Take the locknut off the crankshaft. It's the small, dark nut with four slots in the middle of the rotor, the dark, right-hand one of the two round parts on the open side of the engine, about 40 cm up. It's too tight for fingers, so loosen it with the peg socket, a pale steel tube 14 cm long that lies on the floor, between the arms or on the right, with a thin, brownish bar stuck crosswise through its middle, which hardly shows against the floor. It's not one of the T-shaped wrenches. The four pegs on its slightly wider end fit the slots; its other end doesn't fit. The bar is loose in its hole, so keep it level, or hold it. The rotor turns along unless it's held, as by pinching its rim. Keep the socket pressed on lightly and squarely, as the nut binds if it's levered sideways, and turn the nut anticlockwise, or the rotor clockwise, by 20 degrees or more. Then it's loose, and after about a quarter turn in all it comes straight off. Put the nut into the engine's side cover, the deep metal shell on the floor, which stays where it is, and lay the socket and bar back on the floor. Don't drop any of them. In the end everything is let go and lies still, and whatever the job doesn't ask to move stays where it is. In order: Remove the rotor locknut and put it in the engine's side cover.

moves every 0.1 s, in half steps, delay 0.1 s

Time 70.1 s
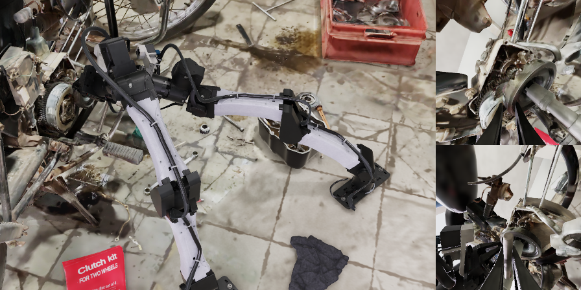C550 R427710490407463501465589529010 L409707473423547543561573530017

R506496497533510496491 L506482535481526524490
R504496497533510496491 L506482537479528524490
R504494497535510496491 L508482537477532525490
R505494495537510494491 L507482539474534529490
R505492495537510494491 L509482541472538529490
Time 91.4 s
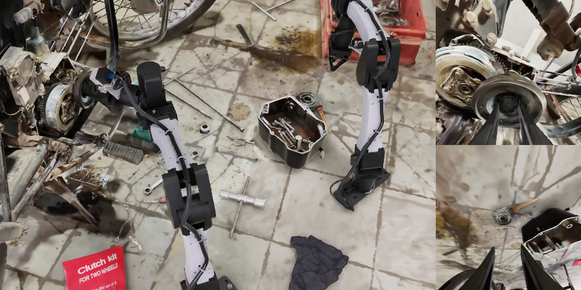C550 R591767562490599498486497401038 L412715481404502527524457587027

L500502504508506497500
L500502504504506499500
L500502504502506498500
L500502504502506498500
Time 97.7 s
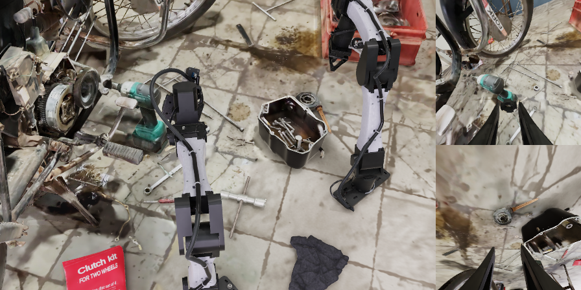C550 R591767562490599498486497401038 L473739496486542589594535498027

L659544564478546495500
L657548564477542491500
L655550563477538487500
L655550563480536485500
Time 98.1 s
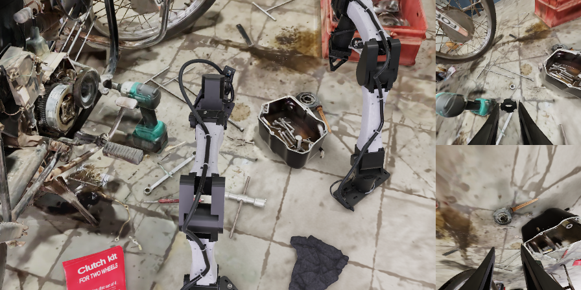C550 R591767562490599498486497401038 L503751506510558581590529468027

L650552557480536485500
L647558552479536487500
L636564543481538492500
L631568536484540496500
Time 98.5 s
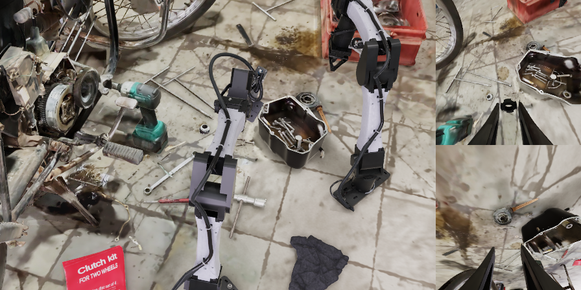C550 R591767562490599498486497401038 L524761513525566571584521451027

L623574531486542500500
L619576529488546503500
L603576527487542504500
L592576525489538505500
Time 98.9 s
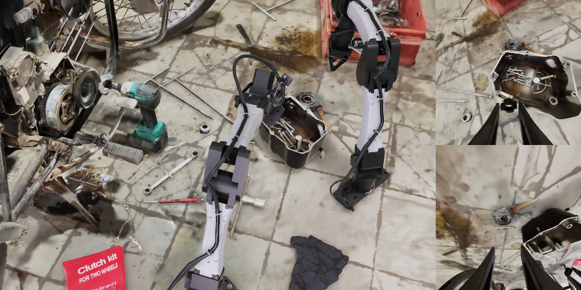C550 R591767562490599498486497401038 L542775516536573558573517433027

L565572526489528505500
L545570524491520505500
L529562524491514505500
L520556521493510505500
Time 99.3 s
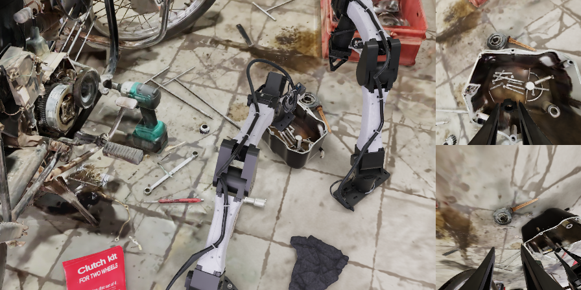C550 R591767562490599498486497401038 L550787519538579549565514426027

L516542518496508503500
L515532512498506502500
L511518509
L509510509
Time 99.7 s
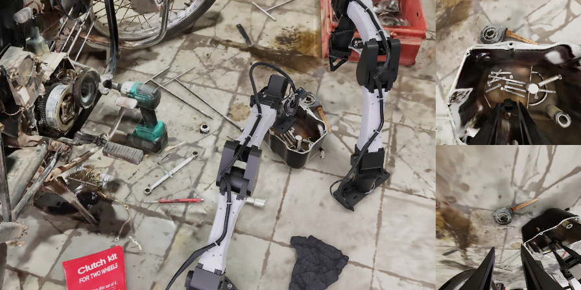C550 R591767562490599498486497401038 L551792520537581546564513424027

L509508509
L507510509
L507512507
L507512507
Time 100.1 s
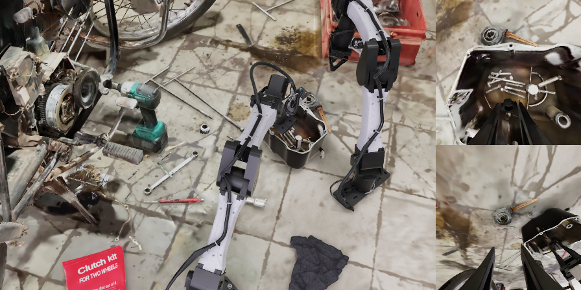C550 R591767562490599498486497401038 L551791521538580547564514424027

L505512505
L504508500
hold
L502498498
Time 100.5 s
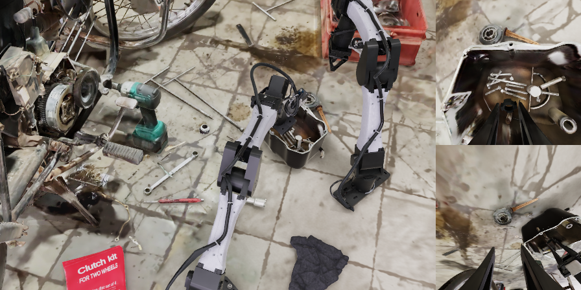C550 R591767562490599498486497401038 L552793521538580546563514424027

L502498498
hold
hold
hold
